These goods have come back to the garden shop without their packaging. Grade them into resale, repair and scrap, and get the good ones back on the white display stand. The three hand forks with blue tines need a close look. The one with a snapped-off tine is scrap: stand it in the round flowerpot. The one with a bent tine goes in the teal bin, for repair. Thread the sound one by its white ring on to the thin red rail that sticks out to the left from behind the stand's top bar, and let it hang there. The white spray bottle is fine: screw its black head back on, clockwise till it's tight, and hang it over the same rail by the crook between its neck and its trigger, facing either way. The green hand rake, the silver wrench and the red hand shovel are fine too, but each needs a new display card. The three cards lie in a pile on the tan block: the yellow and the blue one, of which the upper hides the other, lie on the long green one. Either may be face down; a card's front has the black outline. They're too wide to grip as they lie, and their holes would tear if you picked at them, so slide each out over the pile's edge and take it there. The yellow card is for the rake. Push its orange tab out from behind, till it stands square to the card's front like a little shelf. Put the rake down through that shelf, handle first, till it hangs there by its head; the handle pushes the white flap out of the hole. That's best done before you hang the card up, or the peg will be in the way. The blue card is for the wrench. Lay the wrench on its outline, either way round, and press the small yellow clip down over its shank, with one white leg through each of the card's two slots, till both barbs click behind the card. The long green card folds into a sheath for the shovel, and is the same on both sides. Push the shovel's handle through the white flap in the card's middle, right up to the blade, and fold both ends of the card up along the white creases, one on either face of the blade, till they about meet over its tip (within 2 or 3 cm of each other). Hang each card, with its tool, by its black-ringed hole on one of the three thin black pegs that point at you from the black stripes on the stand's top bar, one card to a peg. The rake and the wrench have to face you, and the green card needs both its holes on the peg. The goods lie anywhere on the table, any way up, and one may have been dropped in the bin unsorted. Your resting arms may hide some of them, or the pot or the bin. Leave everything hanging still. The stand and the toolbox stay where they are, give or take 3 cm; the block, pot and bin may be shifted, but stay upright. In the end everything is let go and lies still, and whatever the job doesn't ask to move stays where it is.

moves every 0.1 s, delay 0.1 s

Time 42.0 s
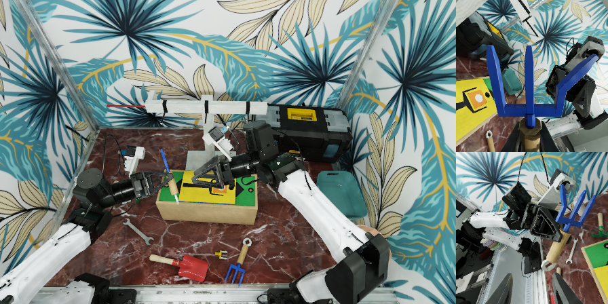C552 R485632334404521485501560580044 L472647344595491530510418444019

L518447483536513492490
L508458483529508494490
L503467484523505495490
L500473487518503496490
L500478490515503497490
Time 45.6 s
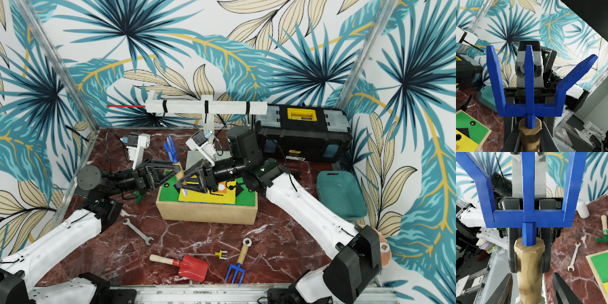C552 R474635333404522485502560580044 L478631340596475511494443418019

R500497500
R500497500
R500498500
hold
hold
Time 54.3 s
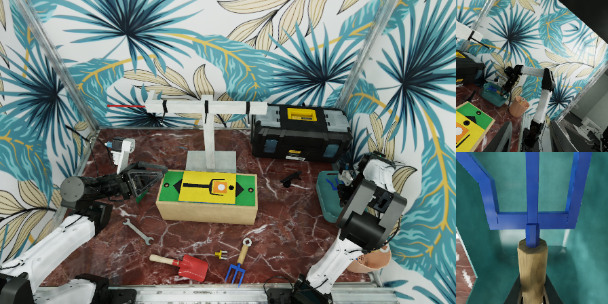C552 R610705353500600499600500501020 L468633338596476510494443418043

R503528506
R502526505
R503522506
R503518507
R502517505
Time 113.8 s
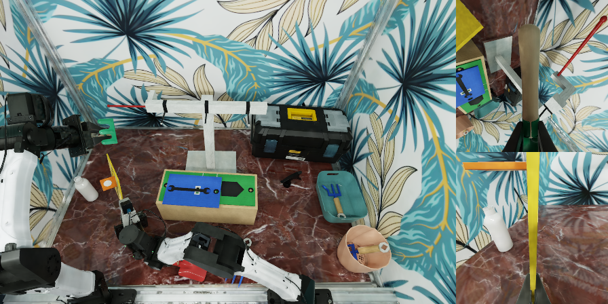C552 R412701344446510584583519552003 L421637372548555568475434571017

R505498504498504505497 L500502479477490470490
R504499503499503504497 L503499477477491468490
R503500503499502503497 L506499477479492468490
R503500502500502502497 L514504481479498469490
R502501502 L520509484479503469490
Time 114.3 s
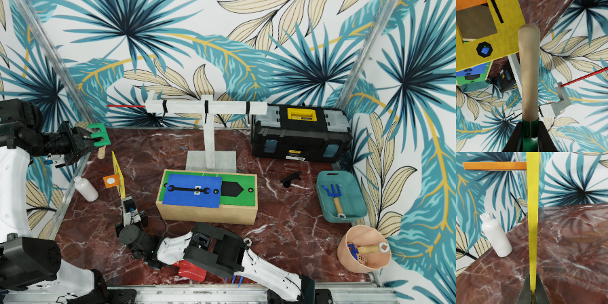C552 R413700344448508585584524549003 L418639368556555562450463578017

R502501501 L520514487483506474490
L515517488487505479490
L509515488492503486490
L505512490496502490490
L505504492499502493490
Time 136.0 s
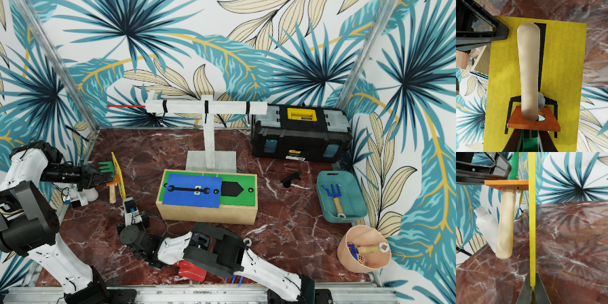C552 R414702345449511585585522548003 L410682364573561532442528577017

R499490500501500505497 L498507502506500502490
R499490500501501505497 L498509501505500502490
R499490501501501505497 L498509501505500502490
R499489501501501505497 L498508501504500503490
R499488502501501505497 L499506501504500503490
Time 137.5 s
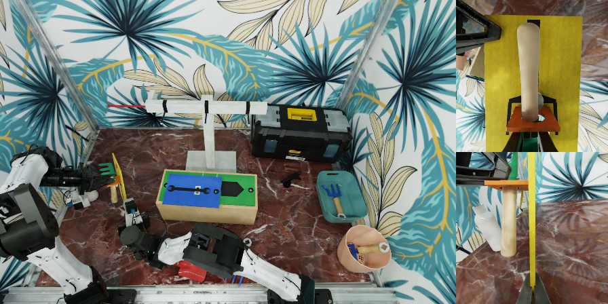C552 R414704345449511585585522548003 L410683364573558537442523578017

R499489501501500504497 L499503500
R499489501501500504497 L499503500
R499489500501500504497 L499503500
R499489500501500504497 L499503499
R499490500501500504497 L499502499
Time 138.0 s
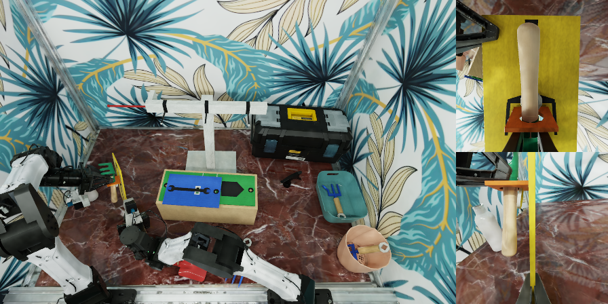C552 R414704345449511585585522548003 L410683365572558538442522578017

R499490501501500504497 L499502499
R499490501501500504497 L500502499
R499490501501500504497 L500502499
R499490500501500504497 L500502499
R499490500501500504497
R499490500501500504497
R499490500501500504497
R499490501501501504497
R499490501501501504497
R499490501501501504497
R499491501501501503497
R500491501501501503497
R500491501501500504497 L501501498
R500491501501500504497 L501501498
R500491501501500504497 L501501498
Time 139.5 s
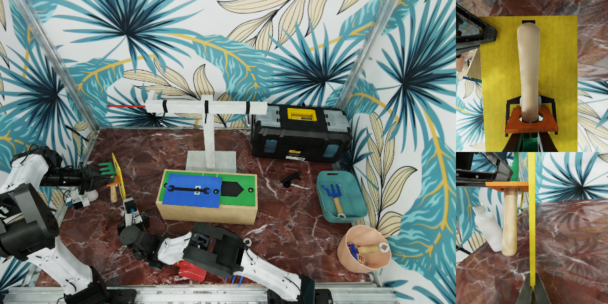C552 R414703345449512585585522548003 L409684365572558538441522578017

R500491500501500504497 L501501498
R500491500501500504497 L501501498
R500491500501500504497 L501501498
R500492500501500503497 L501501498
R500492500501500503497 L501501498
R500492500501500503497 L501501498
R500492500501500503497 L501501498
R500492500501500503497 L501501498
R500492500501500503497 L501501498498501500518
R500492500501500503497 L501501498498501500518
R500492501501500503497 L501501498498501500515
R500493502501500503497 L502501496
R500493501501500503497 L502501496
R500493501501500503497 L502501496
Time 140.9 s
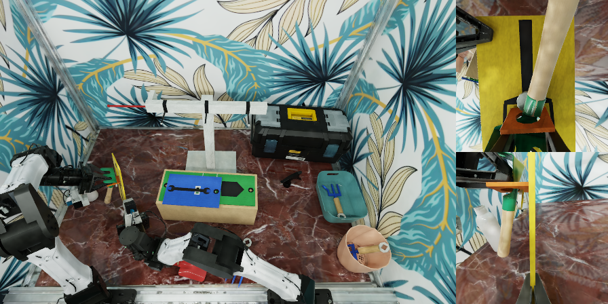C552 R414703344449511585585522548003 L409684365571559538441521578033

R500493502501500503497 L502501496
R500493501501500503497 L502501496
R500493501501500503497 L494496493498500499500
R500493501 L487490489
R500494501 L480485486499499500500
R502497502 L475484484
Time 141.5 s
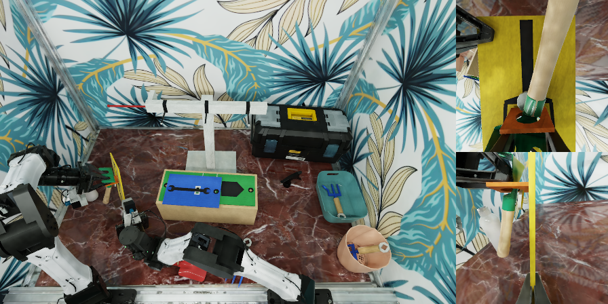C552 R413701344447510584584523550003 L408682365571559538441522577033

R505502504500503502497 L474486485
R506506506500504501497 L477487486500499501500
R506508506499504500497 L486491489
R502521501498500494497 L496486496503501497500
R496552490496495483497 L504480504507500494500
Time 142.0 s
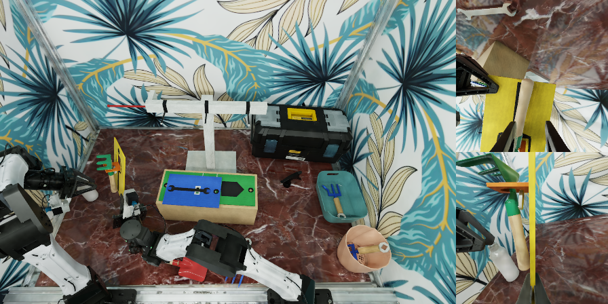C552 R415685348453495588581538545003 L397683358566566534438523575033

R492573486494493476497 L506477508508499493500
R491574485494493475497 L506476509509498493500
R491569487495494476497 L506476510510498493500
R492558489495495479497 L506477510510498493500
R496539493497497484497 L506480509509498493500
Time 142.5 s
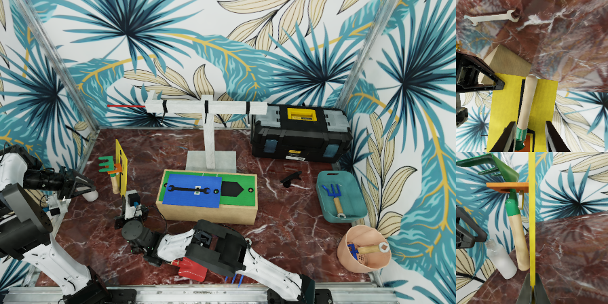C552 R415693347451500587582534546003 L397682357567567532440523576033

R499519498498499490497 L505483508507497493500
R501506502499500494497 L504486507506497494500
R501501502500501497497 L503489505505498496500
R501498503 L503492504504499497500
R501495503 L502495502
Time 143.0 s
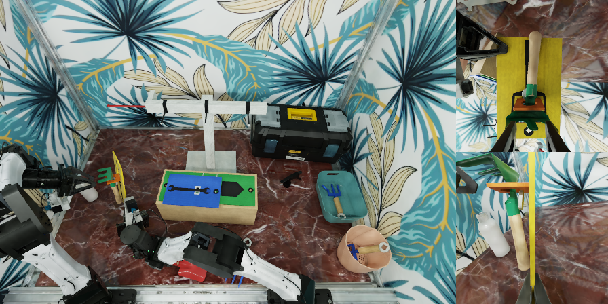C552 R414701345449509586584525548003 L398679359570561537440523576033

R501494502 L501497501
R501494502
R501495502
R500495502
R500495502
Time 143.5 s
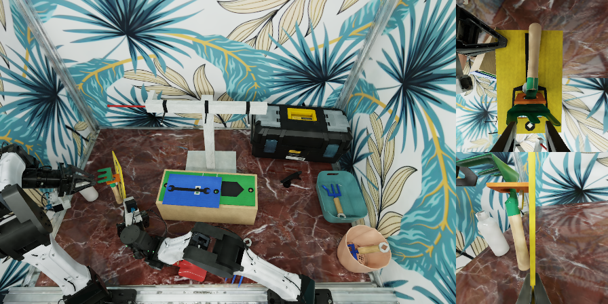C552 R414701345449509586584524548003 L399677360570560539440522577033

R500495502
R506482500502500500497
R511469498504499499497
R523450495507498497497
R530429494509496497497
R535421497512494498497
R536424501513492498497
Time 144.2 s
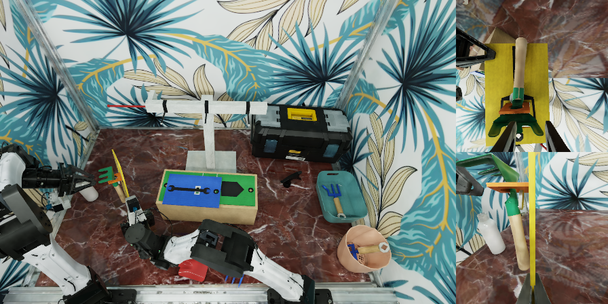C552 R421692343448509585585515551003 L399677360570560539440522577033

R539442510513490495497
R540459516513489492497
R538472518513486491497
R534476517513484492497
R523480510511485495497
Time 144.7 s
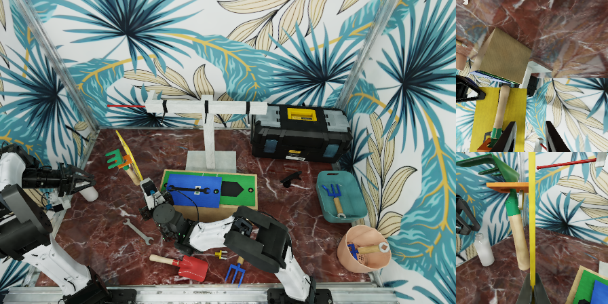C552 R438675350441503581581500559003 L399677360570560539440522577033

R520481506510484497497
R519483504510484498497
R522485503509483499497
R523484504509484500497
R522484503508485501497
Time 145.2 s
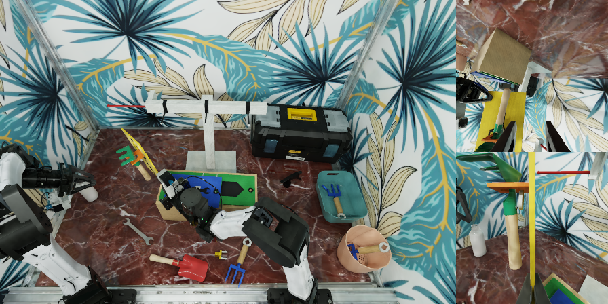C552 R450674357430502571571489570003 L399677360570560538440522577033

R520484499508486501497
R519485495507486502497
R520486494507486502497
R520486494506487502497
R519486494506488503497
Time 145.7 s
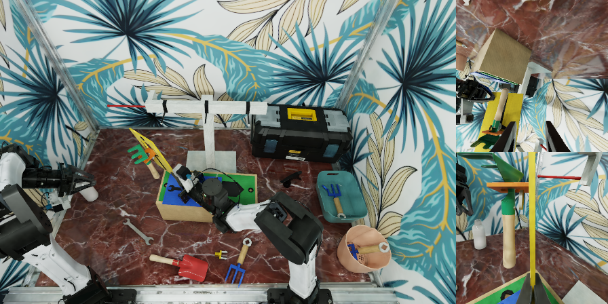C552 R460673361422500562562484577003 L399677360570560538440522577033

R517487492505489503497
R516488491504489503497
R517488490504489503497
R518488491504490503497
R518488490503491503497
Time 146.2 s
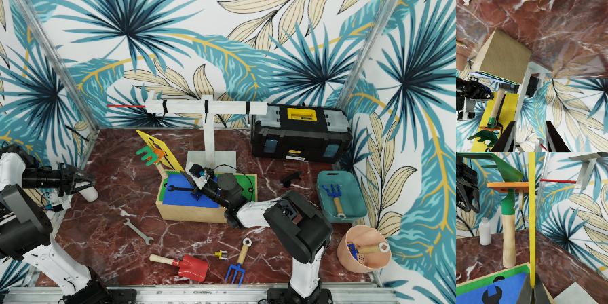C552 R467672361416498555554482582003 L399677360570560538440522577033

R517489490503491503497
R517489489502491503497
R517490489502491503497
R517490489501491503497
R517491488500491503497
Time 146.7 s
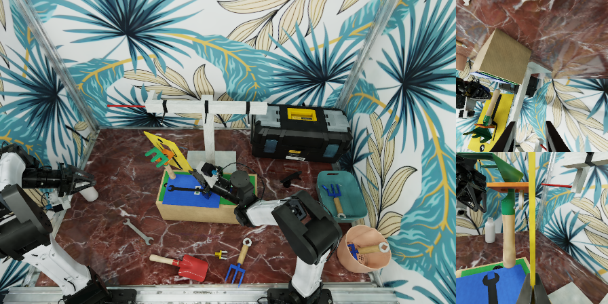C552 R475671361413496548548481586003 L399677360570560538440522577033

R517491487499491504497
R517492487498491504497
R516492487498491504497
R516492487497491503497
R517493487496491503497
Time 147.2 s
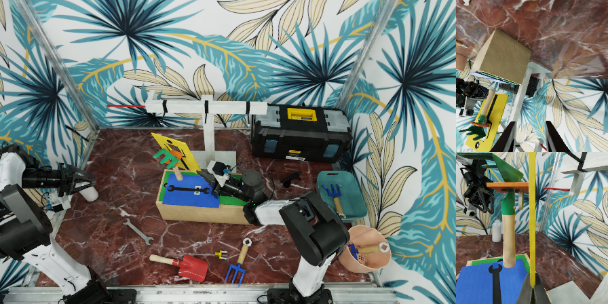C552 R481670360409494542542483589003 L399677360570560538440522577033

R517493487496491503497
R518495487494491503497
R518496487493491502497
R523495487490488502497
R528494487487486502497
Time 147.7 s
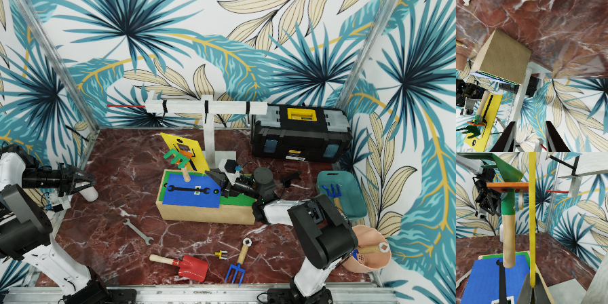C552 R489667359407493536536487592003 L399677360570560538440522577033

R529497489484485501497
R527500489481484500497
R522501490481484500497
R519498493482485500497
R511497494487488500497
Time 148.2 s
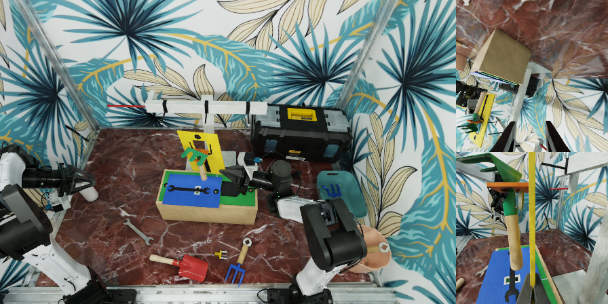C552 R501665359403495524524501597003 L399677360570560538440521577033

R505500499489491499497
R502504503491493499497
R502506508492496499497
R502509508492497499497
R501510508491498499497
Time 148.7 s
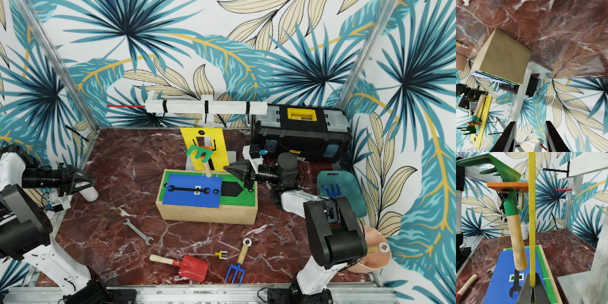C552 R504663361401496517517505599003 L399677360570560538440521577033

R501509508492498499497
R501508510493499500497
R501508510493499500497
R501508509493499500497
R501505506495499500497
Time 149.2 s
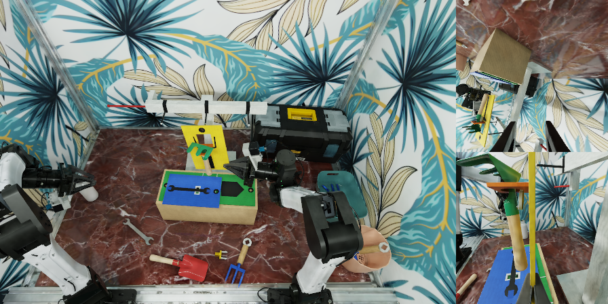C552 R504664364401497516516508598003 L399677360570560538440521577033

R502504504496499500497
R501505502496499499497
R501505502496499499497
R501505502495499500497
R501505501496499500497
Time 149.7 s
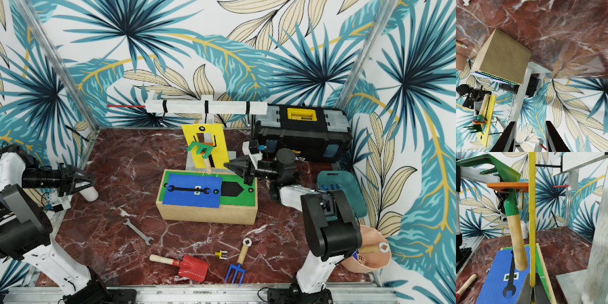C552 R504664365401497516515508598003 L399677360570560538440521577033

R501506501496500500497
R501504501
hold
hold
hold
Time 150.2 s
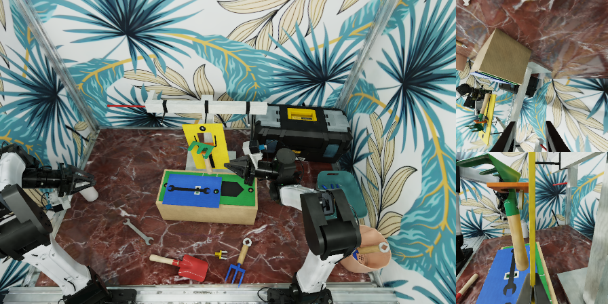C552 R504665365401497516515511598003 L399677360570560538440521577033

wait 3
R501500501
R502500503
R504499505
R504498507
R503496505
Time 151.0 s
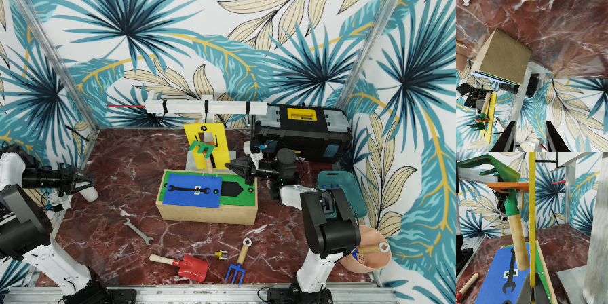C552 R505666366401497516516512598003 L399677360570560538440521577033

R501496503
R500497500
R499497500
R499497501
R499497501
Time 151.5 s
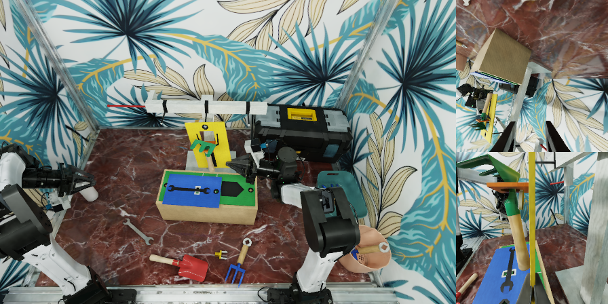C552 R506665367401497516516512598003 L399677360570560538440521577033

R499497501
R499499500
hold
hold
hold
R499501500
R497502500
R498501500
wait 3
R498501501
R497502501
R497501501
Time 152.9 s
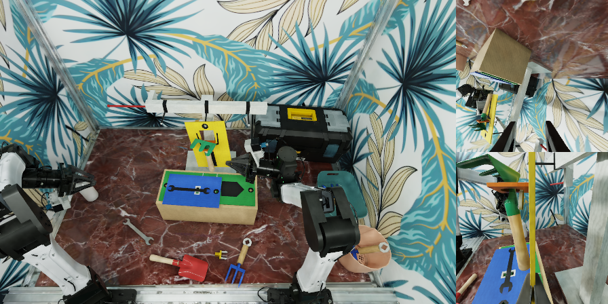C552 R506665367401497516515512598003 L399677360570560538440521577033

R498500500
R498499500
R498499500
R498499500
R498499500
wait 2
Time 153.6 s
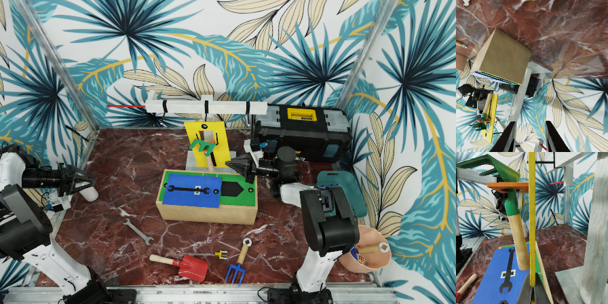C552 R505665367401497516515513598003 L399677360570560538440521577033

hold
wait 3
R500500500499499500497
R500500500497499500497
R500500500495499500497
R500501499493499501497
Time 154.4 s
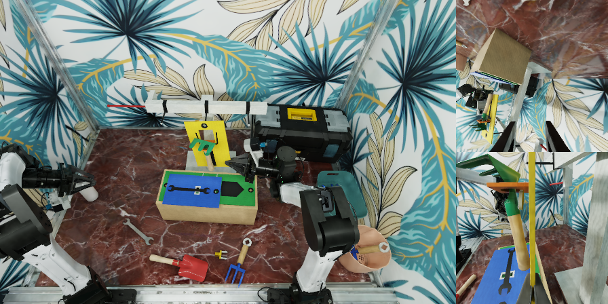C552 R505665368401497516516512598003 L399677360570560538440521577033

R500502499491499501497
R500501498491499501497
R500501498493499501497
R500501499495499501497
R500501499496499500497
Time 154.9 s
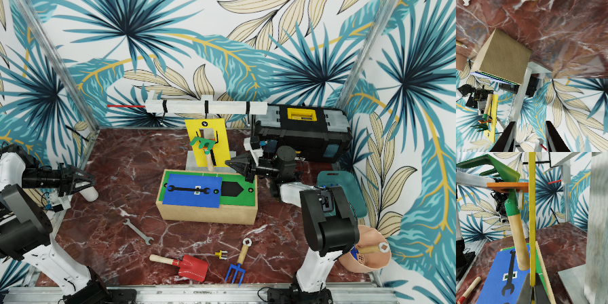C552 R505665368401497516516519597003 L399677360570560538440521577033

hold
hold
hold
hold
hold
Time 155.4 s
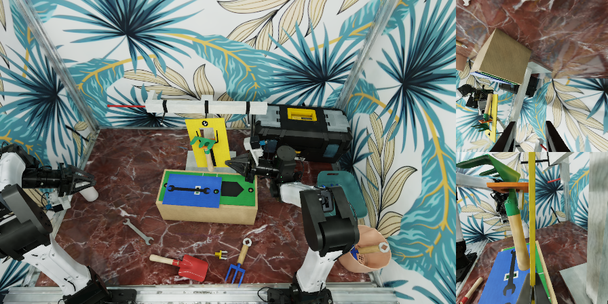C552 R505665368401498516516521596003 L399677360570560538440521577033

hold
hold
hold
R500500504502501500497
R500500510504501500497
R500501514506502500497
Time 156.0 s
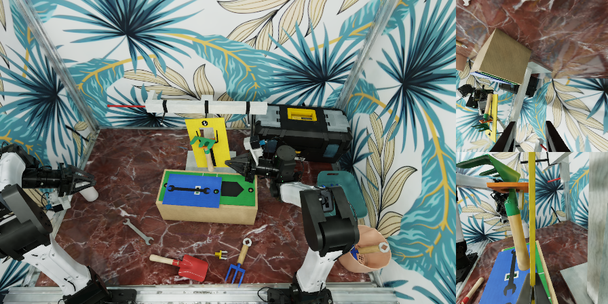C552 R505665368401498516515522596003 L399677360570560538440521577033

R500503517506502500497
R501503516508502500497
R501502516507503500497
R501501515506503500497
R501501514506503500497
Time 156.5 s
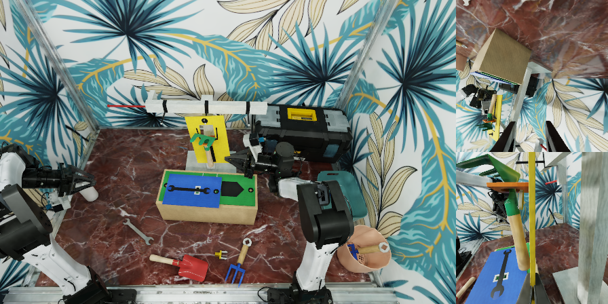C552 R505666373401497516515516597003 L399677360570560538440521577033

R501501514505503500497
R501501514505504500497
R501500512504504500497
R501500509503503500497
R501500508502503500497
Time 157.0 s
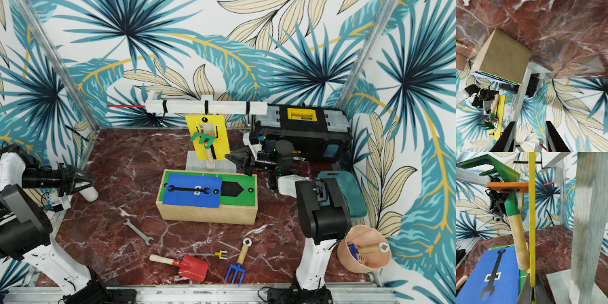C552 R505667375401497516516512598003 L399677360570560538440521577033

R501501508502503501497
R501501507501503501497
R501501507501503501497
R501501505500503500497
R501501503
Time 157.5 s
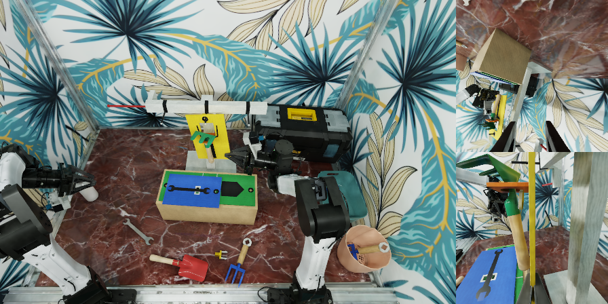C552 R505667377402496518517510598003 L399677360570560538440521577033

hold
hold
hold
hold
hold
hold
